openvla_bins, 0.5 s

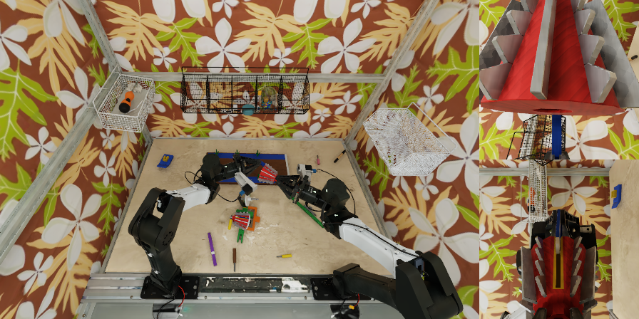R 140 73 737, -86 -40 31, -1 63 78, 16. L 70 12 787, 96 -26 12, 6 60 80, 4. Camera 874, 1 -63 -78

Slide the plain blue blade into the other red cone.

128 128 128 128 128 128 0 135 133 125 128 128 127 0
